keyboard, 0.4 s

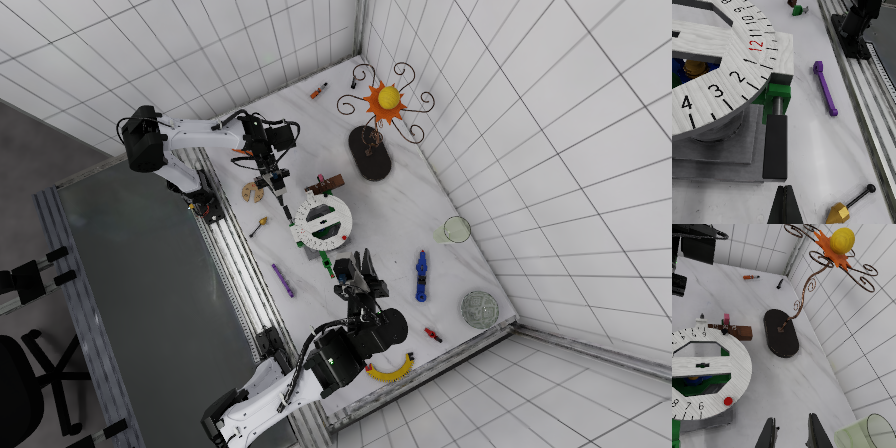R 56 632 39, 4 39 92, 91 -39 12, 20. L -174 839 219, 26 52 -82, -90 -18 -40, 0. Camera 976, 0 98 17, 100 0 0

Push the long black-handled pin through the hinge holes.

R> d6 f32 s35 k4 e1 j13 x1
